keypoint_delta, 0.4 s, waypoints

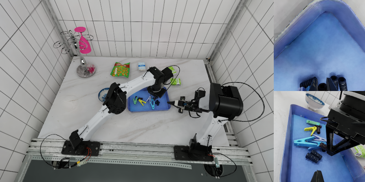R 199 782 452, -93 18 31, 19 -46 87, 0. L 123 797 514, 11 99 10, 78 -2 -62, 13. Camera 833, -1 82 57, 100 1 0

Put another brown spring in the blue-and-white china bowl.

R500505499504511501503511502 L500492499497500510504499504
